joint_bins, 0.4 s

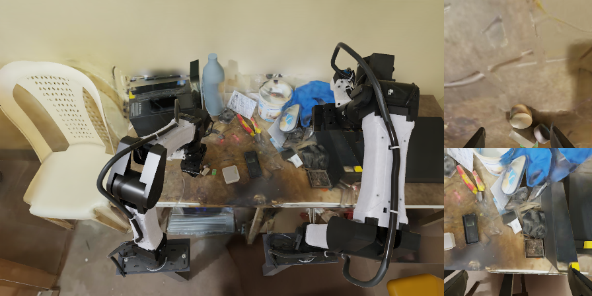R joints -14 77 99 -85 -5 -11, 269 -282 308, 47 -2 -88, -3 -100 1, 92. L joints -24 105 71 -57 0 -98, 291 104 41, -2 1 -100, 97 -26 -3, 56. Camera -127 27 845, 53 -2 -85, -5 -100 0

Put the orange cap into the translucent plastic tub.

128 128 128 128 128 128 255 128 136 129 130 129 121 154
